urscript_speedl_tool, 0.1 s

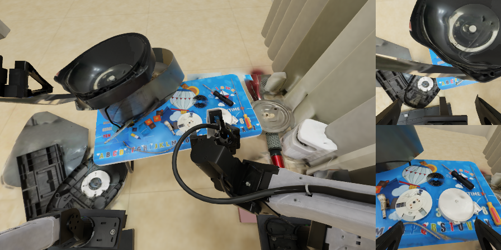R 63 437 219, -7 43 90, 99 -9 12, 91. L -343 243 220, 3 90 45, 100 -1 -4, 92. Camera 542, -2 88 47, 100 2 0

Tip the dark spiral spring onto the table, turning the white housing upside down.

speedl(in_tool([-0.011, 0.003, 0.002, 0.01, -0.05, -0.04]), a=5) # right
rq_move(1) # right
speedl(in_tool([0.000, 0.000, 0.000, 0.00, 0.00, 0.00]), a=5) # left
rq_move(0) # left
